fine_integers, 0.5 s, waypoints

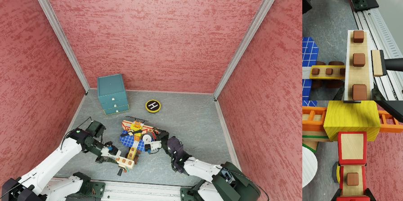R 289 -51 167, 77 61 -19, 27 -4 96, 31. L 117 129 176, -21 -74 -63, -97 25 3, 31. Camera -78 -48 896, 63 3 -77, 6 -100 1
28917,-5101,16669,11135,18223,16557,3111,11702,12899,17558,14477,-18452,6493,3118

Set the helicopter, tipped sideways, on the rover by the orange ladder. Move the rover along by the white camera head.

26906,-5177,16004,8652,17226,15911,0,12229,12834,17458,14451,-18668,6716,0
